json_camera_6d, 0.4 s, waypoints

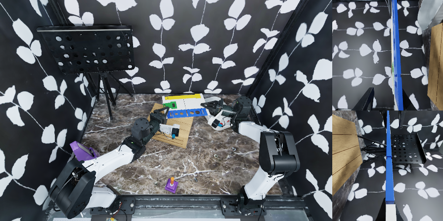R 191 -27 814, -95 -24 17, 2 -64 -77, 4. L 3 5 762, 57 -63 53, -2 63 77, 34. Camera 871, 1 -63 -78
{"right": {"position": [0.191, -0.027, 0.814], "rotation": [-0.297, 0.727, -0.619, 0.023, -0.643, -0.766], "gripper": 0.004}, "left": {"position": [0.003, 0.005, 0.762], "rotation": [0.820, 0.452, -0.351, -0.017, 0.633, 0.774], "gripper": 0.034}}

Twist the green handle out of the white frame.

{"right": {"position": [0.191, -0.027, 0.810], "rotation": [-0.285, 0.735, -0.615, 0.024, -0.636, -0.771], "gripper": 0.000}, "left": {"position": [-0.039, 0.012, 0.767], "rotation": [0.687, 0.474, -0.552, 0.034, 0.737, 0.675], "gripper": 0.034}}
